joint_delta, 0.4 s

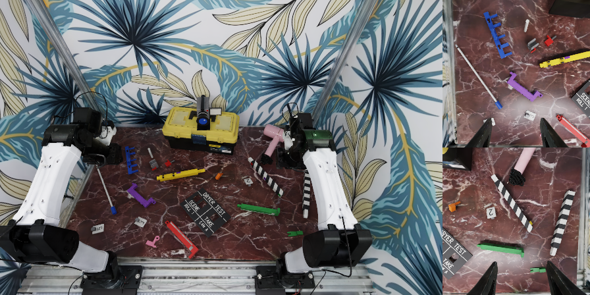R joints 0 85 95 -79 1 1, 319 -304 264, 34 -1 -94, -2 -100 0, 51. L joints 1 87 98 -79 0 1, 328 311 269, 36 1 -93, 0 -100 -1, 51. Camera -109 -63 898, 62 -1 -79, 0 -100 2

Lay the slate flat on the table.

R499500507485497501501 L506503507487508509499
